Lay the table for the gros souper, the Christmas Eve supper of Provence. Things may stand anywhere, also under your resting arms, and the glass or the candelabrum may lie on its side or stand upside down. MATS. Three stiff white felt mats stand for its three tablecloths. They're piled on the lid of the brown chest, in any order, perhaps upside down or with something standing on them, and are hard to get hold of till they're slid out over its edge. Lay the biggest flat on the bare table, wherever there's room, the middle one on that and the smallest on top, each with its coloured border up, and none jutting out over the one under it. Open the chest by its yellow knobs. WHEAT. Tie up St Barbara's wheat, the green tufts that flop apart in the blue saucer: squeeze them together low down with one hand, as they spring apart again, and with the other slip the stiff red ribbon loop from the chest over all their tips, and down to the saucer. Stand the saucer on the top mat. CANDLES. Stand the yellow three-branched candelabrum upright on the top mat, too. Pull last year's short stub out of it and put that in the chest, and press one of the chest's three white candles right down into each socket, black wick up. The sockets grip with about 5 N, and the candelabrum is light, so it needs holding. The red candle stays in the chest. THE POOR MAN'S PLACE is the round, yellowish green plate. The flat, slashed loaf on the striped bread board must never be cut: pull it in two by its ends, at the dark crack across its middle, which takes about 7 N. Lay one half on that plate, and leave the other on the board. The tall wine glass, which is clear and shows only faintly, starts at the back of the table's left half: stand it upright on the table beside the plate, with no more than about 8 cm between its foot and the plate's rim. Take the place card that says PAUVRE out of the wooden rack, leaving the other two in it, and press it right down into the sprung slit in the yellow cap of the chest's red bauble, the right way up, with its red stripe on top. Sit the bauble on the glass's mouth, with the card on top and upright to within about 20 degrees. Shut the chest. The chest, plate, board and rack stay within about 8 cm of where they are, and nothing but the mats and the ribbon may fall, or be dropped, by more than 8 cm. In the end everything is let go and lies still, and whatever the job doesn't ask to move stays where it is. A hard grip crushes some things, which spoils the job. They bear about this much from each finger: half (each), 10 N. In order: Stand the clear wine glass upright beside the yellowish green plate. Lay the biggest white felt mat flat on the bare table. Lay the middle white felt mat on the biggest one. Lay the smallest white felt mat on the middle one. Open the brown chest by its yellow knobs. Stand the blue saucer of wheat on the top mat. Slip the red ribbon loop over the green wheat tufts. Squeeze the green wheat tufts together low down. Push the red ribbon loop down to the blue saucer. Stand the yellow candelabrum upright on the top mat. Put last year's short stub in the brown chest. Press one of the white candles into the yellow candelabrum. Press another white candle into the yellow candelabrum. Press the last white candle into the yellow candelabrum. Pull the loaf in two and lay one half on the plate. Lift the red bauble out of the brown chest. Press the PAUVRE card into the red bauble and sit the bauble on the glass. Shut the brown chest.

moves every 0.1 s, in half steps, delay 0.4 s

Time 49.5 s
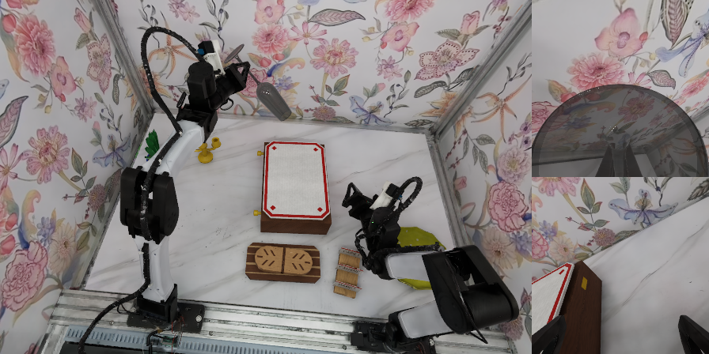C557 R572697367504523597587547486094 L483634432554499584562433459007

R461424514521512536500 L532414431505498463494
R453420514522510538500 L532418429505498461494
R455424512520512540500 L530424429504498459494
R457430512517510537500 L520428434505496461494
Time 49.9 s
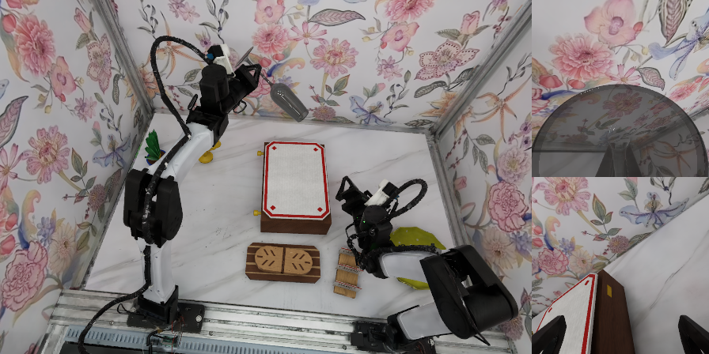C557 R564690368503517599576564487094 L492633428554499584552421466007

R451430513518510539500 L522434434504496459494
R449434515516510541500 L518438434504496457494
R451442515515508537500 L508440439506496459494
R445448517513508535500 L505446441506496457494
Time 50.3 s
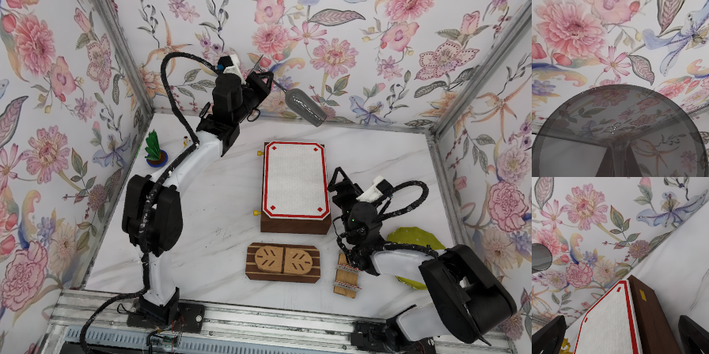C557 R555681370502508600563577492094 L500634420554499584541413474007

R443450517513508535500 L499450444504496455494
R443448515513506533500 L495450446506496457494
R439444516515504535500 L491458449504496455494
R437446516515504535500 L487464451504496455494
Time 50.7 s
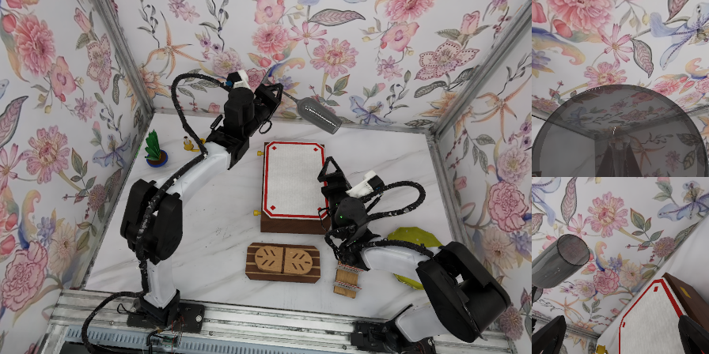C557 R546672371503501600549587498094 L506638413553500585530406482007

R439450518515504531500 L484462457506496457494
R449456513513504529500 L480474462505496461494
R465460511510506525500 L479480466505496465494
R471464509510506523500 L479484466503496470494
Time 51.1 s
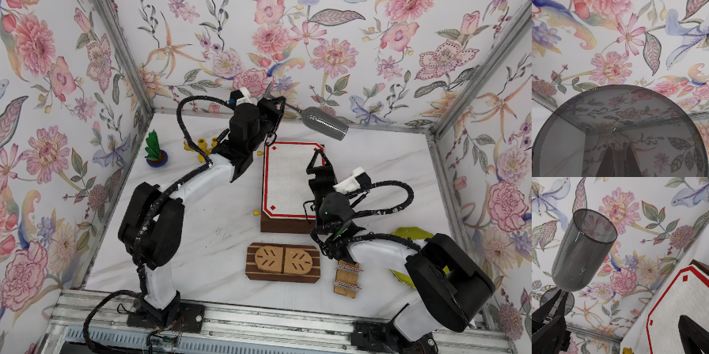C557 R535666374503496600535593503094 L508645408551501586518402491007

R477470508508504519500 L483468469508496473494
R484480505505504514500 L484458473510498473494
R490484503505504510500 L484450475513498471494
R492486503503502506500 L482452478514498473494
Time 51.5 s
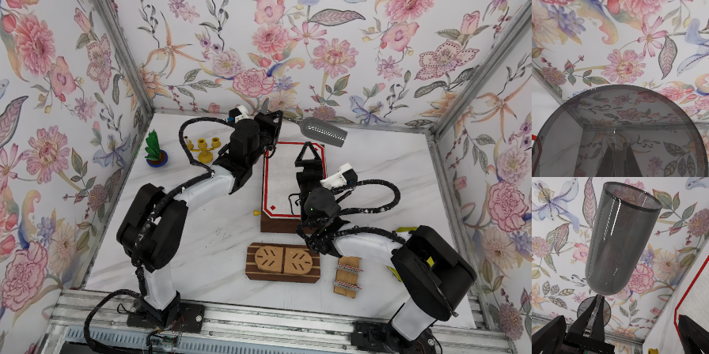C557 R528662375504492600525597507094 L507654405549504587509400499007

R490486503503502506500 L482452480512496475494
R490484503503502506500 L484448481514496477494
R490484503 L484446483514496477494
R490490503 L487444485514498479494
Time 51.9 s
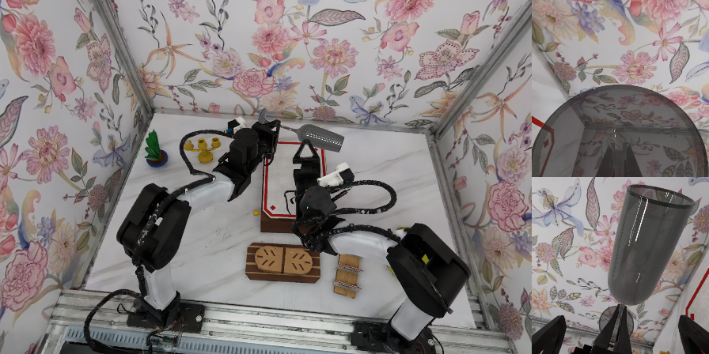C557 R526660376506490599519598509094 L505663403548507588502400506007

R494500503 L487446485514498481494
R498504502 L487450485514498481494
L487456485512498481494
L487452487512498483494
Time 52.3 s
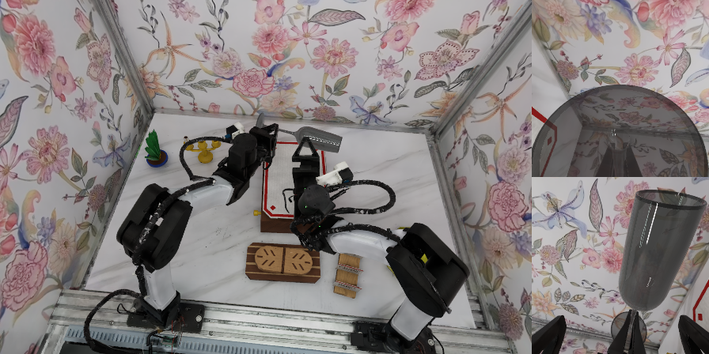C557 R525658376507488599516598510094 L504665402546506588498400508007

L489448489515498485494
L491444489515498487494
L491446489515498487494
L491448489515498489494
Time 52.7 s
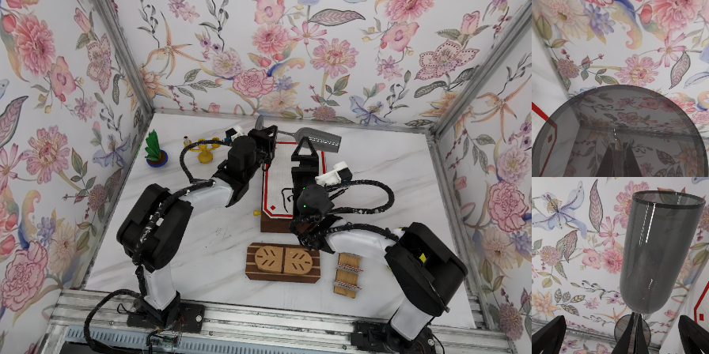C557 R524658377508489599516598510094 L503666402546506589494401510007

L491446489515498489494
L491448489515500489494
L493452491513500491494
L497464494509500493494
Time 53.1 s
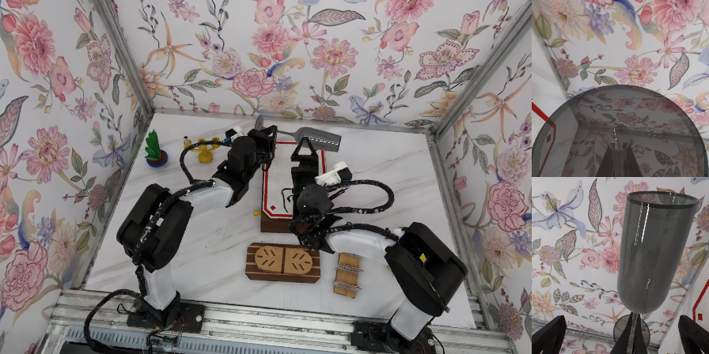C557 R524658377508489599517598510094 L503666402546505589493401509007

L500484498
hold
L500510502
L500508502
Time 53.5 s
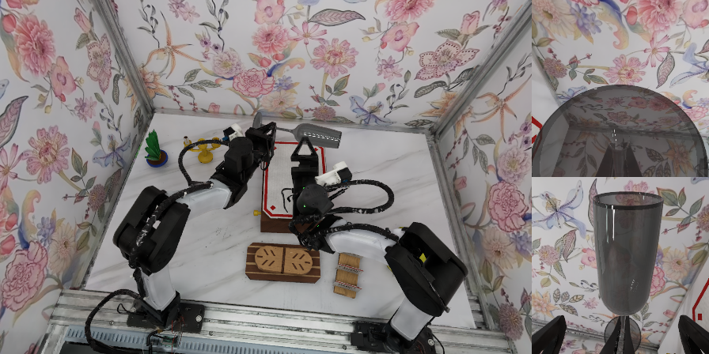C557 R524658377508489599517598510094 L502660401545498589489401504007

L502508502
L502508502
L502508502
L500508502
L500508502
L500508502
L502508502
L502508502
L500506502
L500504502
hold
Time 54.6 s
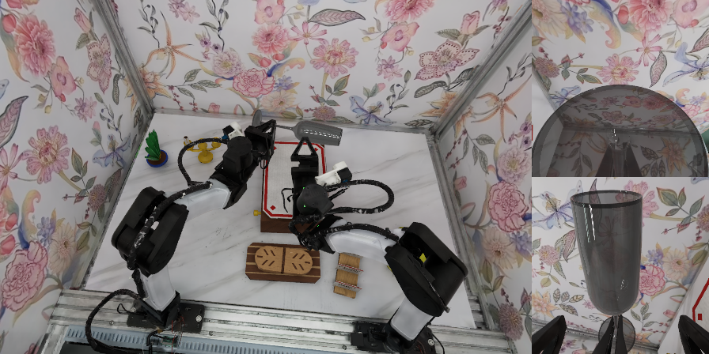C557 R524658377508489599517598510094 L502659400545496589487401502007

hold
hold
R501494514
R505488528502500500500
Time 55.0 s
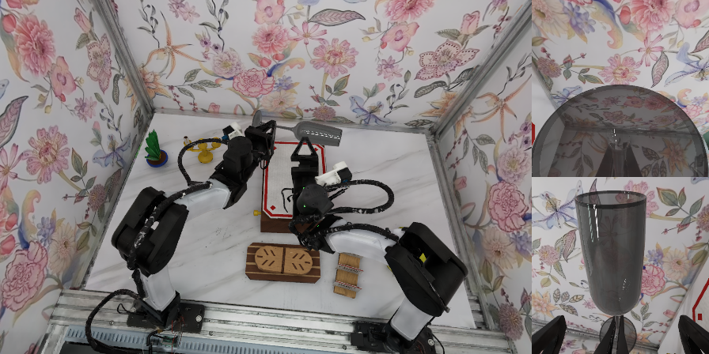C557 R524658377508489599517598510094 L502659400545497589488401503007

R508486543
R509496551502500498500
R509510549
R502520542495498494500
R499518534495498494500
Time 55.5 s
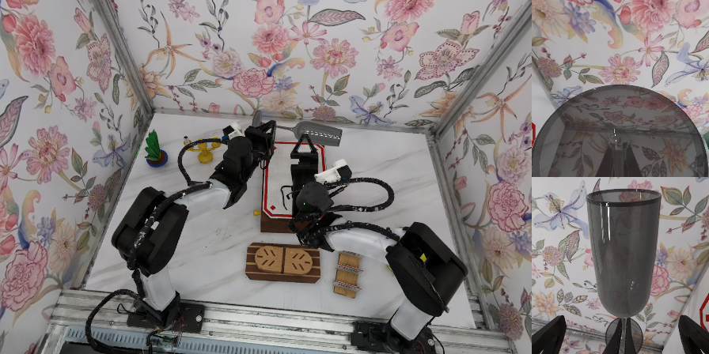C557 R524656377508488599516598511094 L502659400545497589488401503007

R499514532496498496500
R501516530496498496500
R503518528496498496500
R502520526495498494500
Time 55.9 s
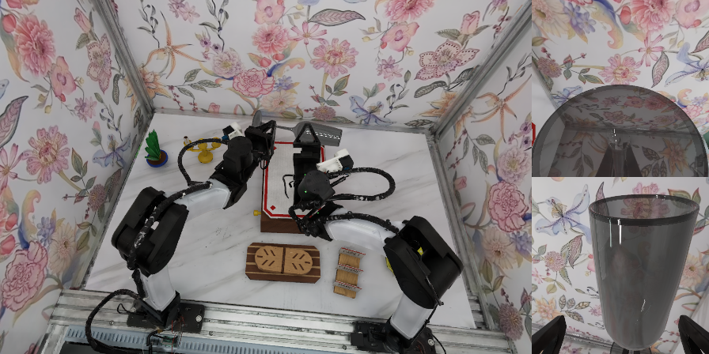C557 R525653384509486599515598513094 L502659400545497589488401503007

R503520528495498494500
R502520526496500496500
R502520520
R501520516
